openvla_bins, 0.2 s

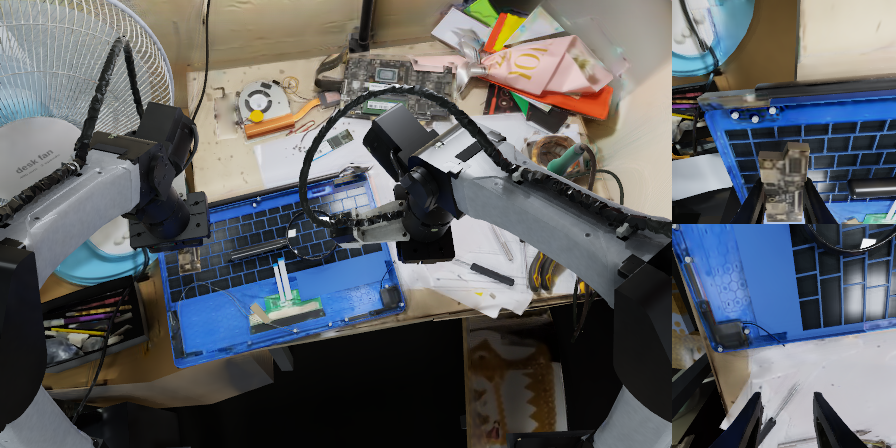R 102 28 787, -6 37 93, -7 -93 37, 38. L -213 25 829, 3 36 93, 99 -16 3, 28. Camera 810, 0 -36 -93

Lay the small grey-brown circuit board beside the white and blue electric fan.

128 128 128 128 128 128 105 128 128 128 128 127 128 47
